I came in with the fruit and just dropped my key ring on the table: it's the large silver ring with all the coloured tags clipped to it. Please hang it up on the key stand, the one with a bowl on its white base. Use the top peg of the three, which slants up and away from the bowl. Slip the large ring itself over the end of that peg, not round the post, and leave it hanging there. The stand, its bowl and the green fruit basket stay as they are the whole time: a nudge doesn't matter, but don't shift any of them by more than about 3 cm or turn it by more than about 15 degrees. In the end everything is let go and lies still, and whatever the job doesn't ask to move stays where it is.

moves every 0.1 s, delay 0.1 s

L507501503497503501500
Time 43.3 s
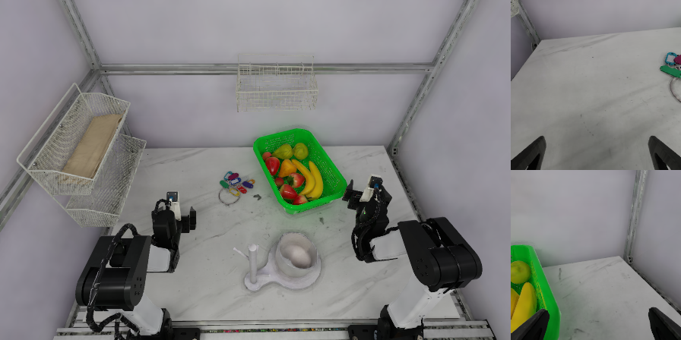C549 R593681391529505595596497471093 L432701379488540591599511509093

L513503505494507502500
L522503510491511503500
L530500515490515504500
L538500516488519504460
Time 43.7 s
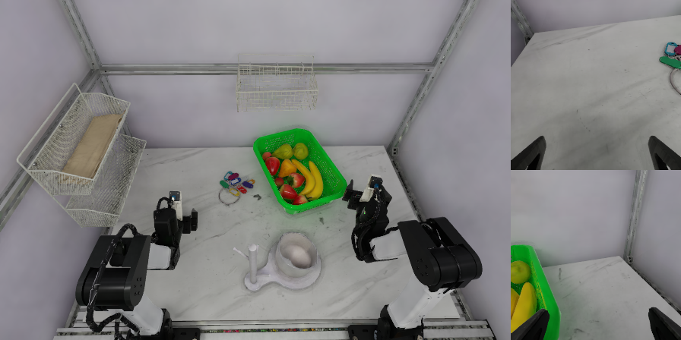C549 R593681391529505595596497471093 L434703380490547588599513504093

L540503515485521505460
L541507512483522505460
L541511511481522505470
L542517508479523506479
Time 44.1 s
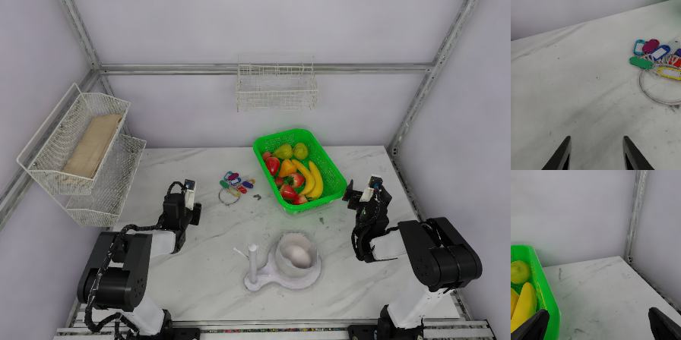C549 R593681391529505595596497471093 L445701387504556583598516485037

L541520506478523506494
L541518504479523506500
L541517504479523505500
L541516503479523505500
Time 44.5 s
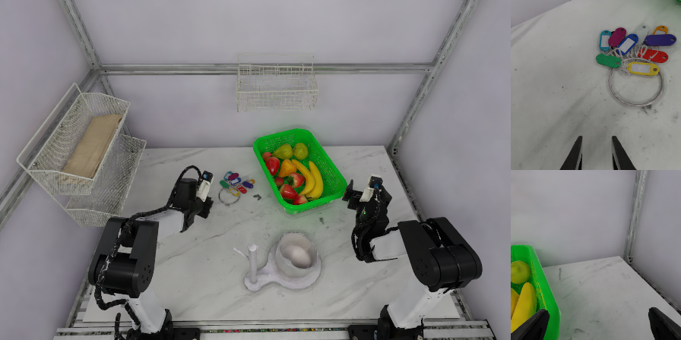C549 R593681391529505595596497471093 L456705392516570570592516463024

L541515502479523505500
L540515500479523505500
L537515498479522505500
L528513493483517504500
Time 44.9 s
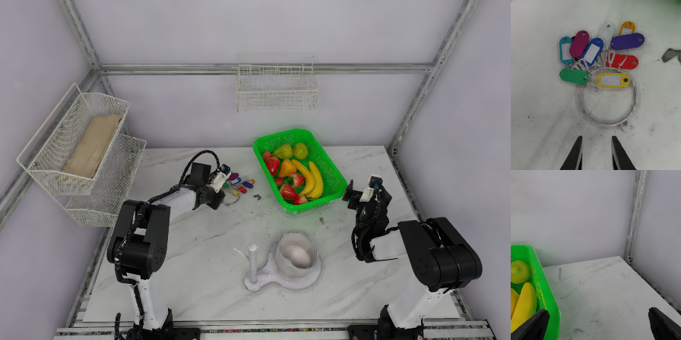C549 R593681391529505595596497471093 L468707398525581553581512443024

L523513490484515503500
L520511489485513503500
L520509494487512502500
L519507494489511501500
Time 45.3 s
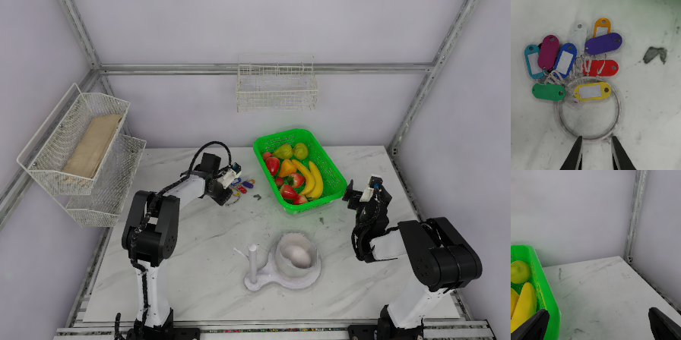C549 R593681391529505595596497471093 L475709400528587540573508432024

L514507490491509501500
L512506490491508501500
L512505492492508501500
L514504495492508500500
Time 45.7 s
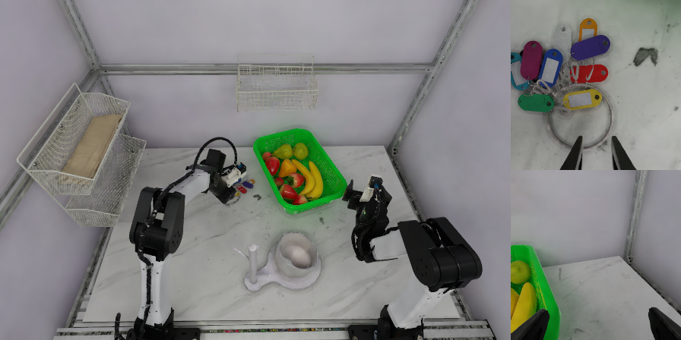C549 R593681391529505595596497471093 L478711400528590533569505428024

L515505495492508500500
L514505493492508500500
L512505492493507500500
L509504490494505499500
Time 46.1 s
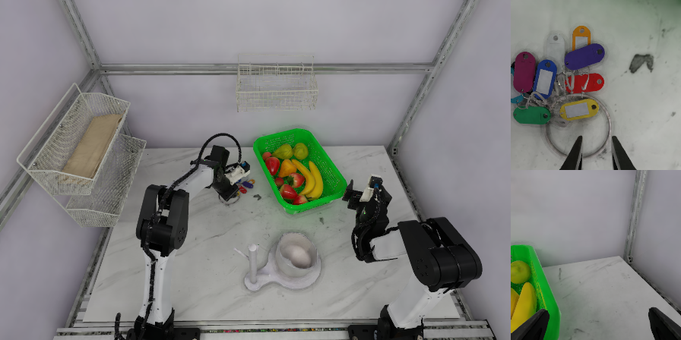C549 R593681391529505595596497471093 L480711401529591528565503424024

L507503491495504499500
L506503492496503499500
L506502493497503499500
L507502494497503499500
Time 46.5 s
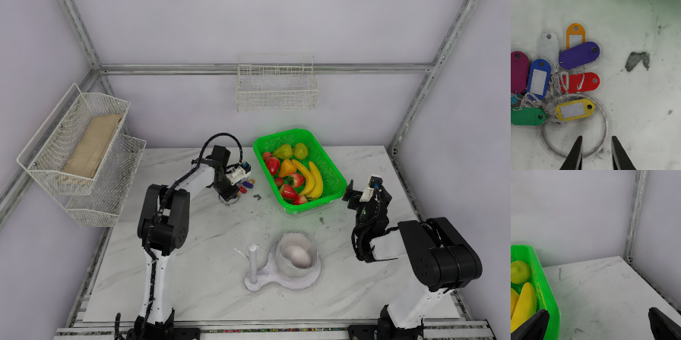C549 R593681391529505595596497471093 L481711400529592526564502424024

L506502495497503499500
L505502496498502499500
L502501497
hold
